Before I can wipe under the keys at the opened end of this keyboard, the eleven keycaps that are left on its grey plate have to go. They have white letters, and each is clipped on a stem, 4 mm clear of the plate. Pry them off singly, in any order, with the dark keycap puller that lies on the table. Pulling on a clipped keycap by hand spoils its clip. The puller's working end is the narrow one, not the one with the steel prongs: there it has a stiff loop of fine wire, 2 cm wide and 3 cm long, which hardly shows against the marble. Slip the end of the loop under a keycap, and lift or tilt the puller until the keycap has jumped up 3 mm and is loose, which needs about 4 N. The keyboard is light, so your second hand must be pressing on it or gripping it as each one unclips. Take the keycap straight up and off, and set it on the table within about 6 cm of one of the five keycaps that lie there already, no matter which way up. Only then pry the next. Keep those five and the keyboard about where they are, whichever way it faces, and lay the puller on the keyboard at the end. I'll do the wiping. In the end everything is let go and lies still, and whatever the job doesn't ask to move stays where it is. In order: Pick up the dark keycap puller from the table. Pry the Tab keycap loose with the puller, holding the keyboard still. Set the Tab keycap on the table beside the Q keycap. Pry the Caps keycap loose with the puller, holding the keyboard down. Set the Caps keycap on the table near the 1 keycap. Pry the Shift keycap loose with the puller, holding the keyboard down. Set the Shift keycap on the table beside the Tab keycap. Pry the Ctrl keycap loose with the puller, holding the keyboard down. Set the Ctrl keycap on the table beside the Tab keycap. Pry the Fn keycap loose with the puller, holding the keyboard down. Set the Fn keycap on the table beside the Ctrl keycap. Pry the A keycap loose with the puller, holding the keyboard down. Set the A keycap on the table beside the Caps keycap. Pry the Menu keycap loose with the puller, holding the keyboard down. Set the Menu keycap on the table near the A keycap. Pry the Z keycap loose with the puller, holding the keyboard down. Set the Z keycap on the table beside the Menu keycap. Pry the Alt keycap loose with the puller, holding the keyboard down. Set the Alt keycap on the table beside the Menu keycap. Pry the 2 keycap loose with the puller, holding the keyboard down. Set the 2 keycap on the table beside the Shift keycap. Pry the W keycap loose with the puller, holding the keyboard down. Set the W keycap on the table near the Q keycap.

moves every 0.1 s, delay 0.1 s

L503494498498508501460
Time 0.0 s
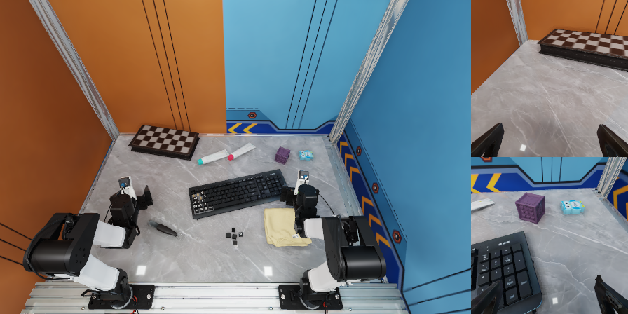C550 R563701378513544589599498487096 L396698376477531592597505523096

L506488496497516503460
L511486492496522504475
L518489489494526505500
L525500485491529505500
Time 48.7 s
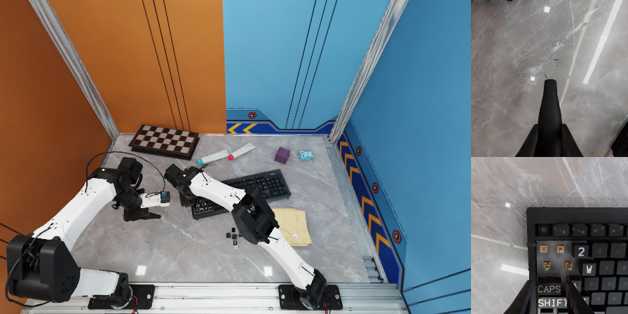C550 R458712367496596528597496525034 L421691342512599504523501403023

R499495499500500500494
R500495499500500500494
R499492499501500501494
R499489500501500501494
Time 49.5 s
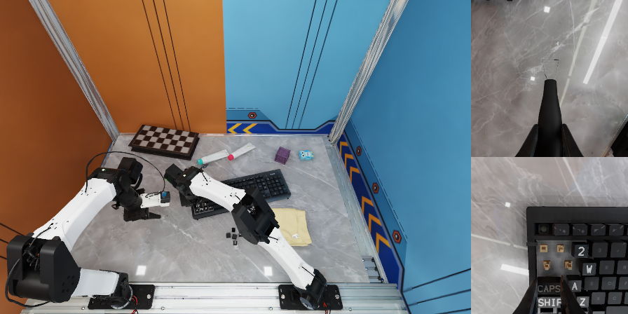C550 R458712367496596528597496525025 L421691342512599504523501403023

R499463499504500505500
R499466499503500504500
R499471500503500503500
R498471501504500504500
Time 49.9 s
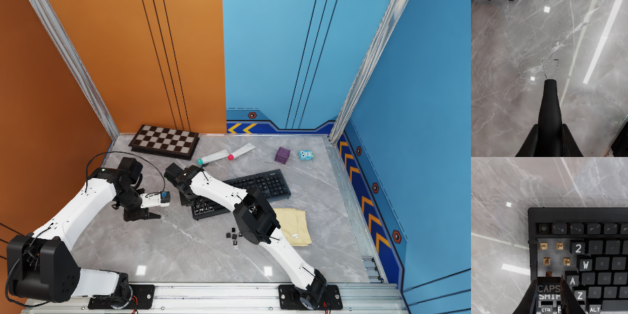C550 R458710366496596528597497525025 L421691342512599504523501403023

R497470502504500504500
R497470503504500504500
R497474502504500504500
R498483502503500503500
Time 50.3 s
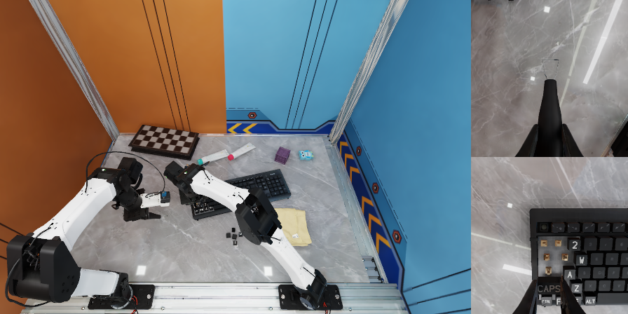C550 R458704366493595530597499525025 L421691342512599504523501403023

R499493501
R500502501
R501507501
R501507501
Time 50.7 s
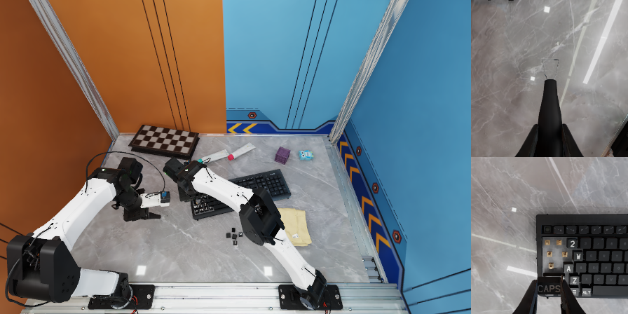C550 R458701367491595532597500525025 L421691342512599504523501403023

R500507501
R500507500
R500506500
R500506500
R500506500
R500506500
R508503488
R517501476499500498500
R518497475
R514480473502501503500
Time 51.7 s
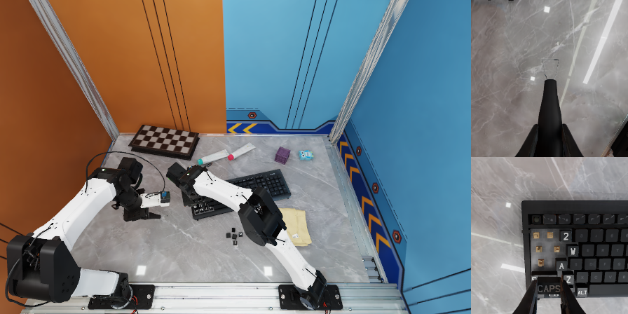C550 R465708361499596526597494525025 L421691342512599504523501403023

R510472473504501507500
R514476470504501506500
R516482468503501505500
R516489467503501504500
